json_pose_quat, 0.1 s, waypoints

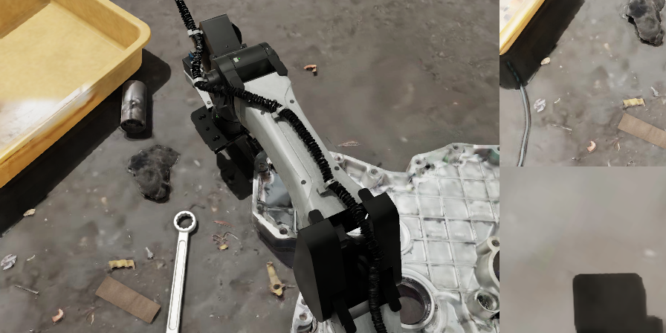R 525 40 30, 26 19 -95, 60 -80 1, 42. L 274 271 312, 48 -1 -87, -2 -100 0, 94. Camera 98 -18 699, 48 2 -88, 3 -100 0
{"right": {"position": [0.525, 0.040, 0.030], "rotation": [0.048, -0.936, -0.313, -0.155], "gripper": 0.042}, "left": {"position": [0.274, 0.271, 0.312], "rotation": [0.004, 0.968, -0.009, 0.250], "gripper": 0.094}}

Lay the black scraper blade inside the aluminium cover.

{"right": {"position": [0.523, 0.038, 0.007], "rotation": [0.045, -0.937, -0.315, -0.144]}}
